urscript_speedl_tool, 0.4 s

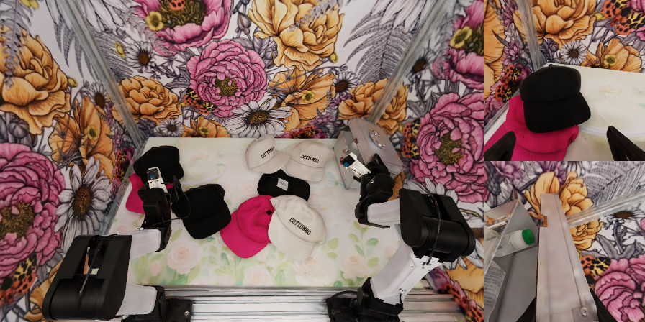R 495 608 522, 39 -6 92, 29 -94 -18, 40. L -295 648 445, -30 22 93, 95 2 30, 93. Camera 795, 0 76 64, 100 0 0

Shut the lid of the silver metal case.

speedl(in_tool([0.003, -0.019, -0.003, -0.04, 0.01, -0.12]), a=5) # right
rq_move(152) # right
speedl(in_tool([0.000, 0.000, 0.000, 0.00, 0.00, 0.00]), a=5) # left
rq_move(0) # left
